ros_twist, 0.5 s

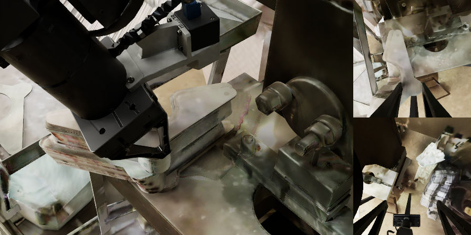R 279 -352 303, 47 1 -88, 1 -100 -1, 93. L 262 141 98, 42 -28 -86, -57 -82 -1, 39. Camera -26 -47 460, 62 34 -70, 49 -87 0

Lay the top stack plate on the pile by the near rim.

right_twist: {linear: {x: 0.000, y: 0.000, z: 0.000}, angular: {x: 0.00, y: 0.00, z: 0.00}}
right_gripper: {position: 0.093}
left_twist: {linear: {x: 0.010, y: 0.061, z: 0.055}, angular: {x: -0.03, y: 0.03, z: 0.56}}
left_gripper: {position: 0.028}
